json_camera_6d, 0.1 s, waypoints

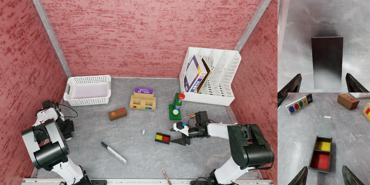R 192 244 889, -87 25 42, 9 -77 63, 64. L -415 232 886, -7 59 81, 92 -28 29, 77. Camera 884, 2 -64 -77
{"right": {"position": [0.192, 0.244, 0.889], "rotation": [-0.479, -0.591, -0.649, 0.089, -0.769, 0.634], "gripper": 0.064}, "left": {"position": [-0.415, 0.232, 0.886], "rotation": [-0.397, -0.757, 0.518, 0.915, -0.284, 0.287], "gripper": 0.077}}

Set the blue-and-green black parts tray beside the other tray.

{"right": {"position": [0.192, 0.244, 0.889], "rotation": [-0.482, -0.594, -0.644, 0.096, -0.766, 0.636], "gripper": 0.065}, "left": {"position": [-0.410, 0.239, 0.898], "rotation": [-0.413, -0.756, 0.507, 0.909, -0.307, 0.283], "gripper": 0.078}}
